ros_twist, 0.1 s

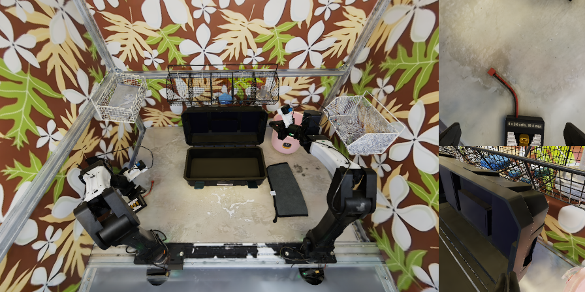R 507 -198 260, 68 66 -32, 69 -72 -1, 0. L 267 432 125, 35 -30 -89, -73 -68 -6, 92. Camera -110 45 874, 62 1 -78, 0 -100 -2

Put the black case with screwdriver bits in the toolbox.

right_twist: {linear: {x: 0.000, y: 0.000, z: 0.000}, angular: {x: 0.00, y: 0.00, z: 0.00}}
right_gripper: {position: 0.000}
left_twist: {linear: {x: -0.094, y: 0.079, z: -0.076}, angular: {x: 0.25, y: 0.25, z: -0.02}}
left_gripper: {position: 0.092}
